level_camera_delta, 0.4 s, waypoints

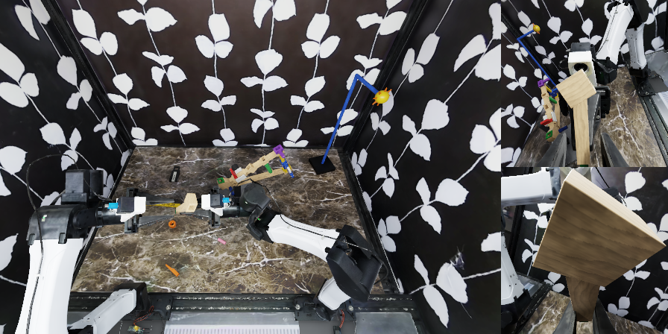R -168 543 298, -97 -19 -16, -9 -34 94, 15. L -197 498 275, 95 22 20, 10 40 -91, 33. Camera 892, 1 77 64, 100 -1 0

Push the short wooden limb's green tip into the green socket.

R505515537475526490485 L498502503496500499501
